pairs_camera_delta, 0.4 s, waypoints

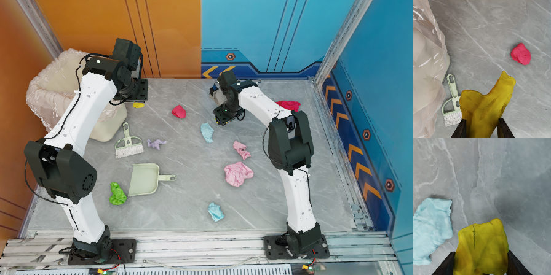R 67 -75 985, -19 29 94, 82 -48 31, 48. L -231 -138 807, -4 6 100, 100 1 4, 29. Camera 851, 2 -53 -85

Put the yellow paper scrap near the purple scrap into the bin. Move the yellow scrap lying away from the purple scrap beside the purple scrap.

R: position x=-34 y=-8 z=-32 rotation rx=+3.8 ry=+1.3 rz=+7.8 grip=-4 | L: position x=-47 y=-48 z=-56 rotation rx=+7.4 ry=-0.9 rz=-0.6 grip=-4
